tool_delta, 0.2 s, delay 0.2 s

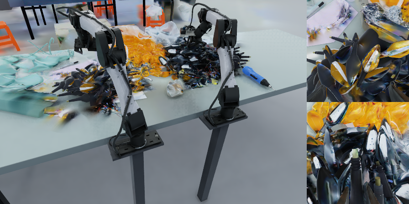R 229 501 1309, -47 83 31, -8 -39 92, 22. L -326 449 1055, -5 83 56, 100 3 5, 91. Camera 678, 0 59 81, 100 -1 0

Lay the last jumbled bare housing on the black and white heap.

R502501494498503498478 L500500500500500500501
